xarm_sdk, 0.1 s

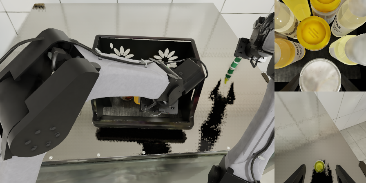R 480 -521 95, 69 -32 -65, -42 -91 -1, 52. L 289 -132 48, 49 -8 -87, -18 -98 -1, 64. Camera -74 3 556, 63 -12 -76, -12 -99 5
right.set_servo_cartesian([480.0, -520.6, 95.0, -179.3, -49.7, -25.5])
right.set_gripper_position(483)
left.set_servo_cartesian([288.7, -132.5, 48.2, -179.4, -29.5, -10.4])
left.set_gripper_position(594)

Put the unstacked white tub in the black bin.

right.set_servo_cartesian([484.3, -518.9, 83.4, -179.3, -49.6, -25.1])
right.set_gripper_position(489)
left.set_servo_cartesian([293.8, -132.4, 41.4, -179.7, -29.5, -10.0])
left.set_gripper_position(213)
